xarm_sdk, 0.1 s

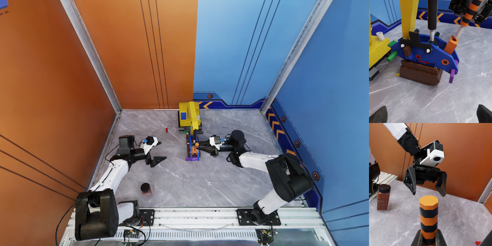R 271 -15 225, -4 100 1, 96 3 29, 14. L 278 175 177, 36 -89 -29, -93 -38 0, 95. Camera -128 55 874, 65 0 -76, 0 -100 0
right.set_servo_cartesian([270.6, -15.4, 224.6, 87.6, -73.3, -175.6])
right.set_gripper_position(127)
left.set_servo_cartesian([277.7, 174.5, 177.5, 180.0, -72.9, -67.9])
left.set_gripper_position(849)

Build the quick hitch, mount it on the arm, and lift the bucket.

right.set_servo_cartesian([264.6, -13.7, 234.5, 85.0, -69.6, -171.3])
right.set_gripper_position(0)
left.set_servo_cartesian([277.5, 174.4, 177.5, 180.0, -73.0, -68.0])
left.set_gripper_position(846)
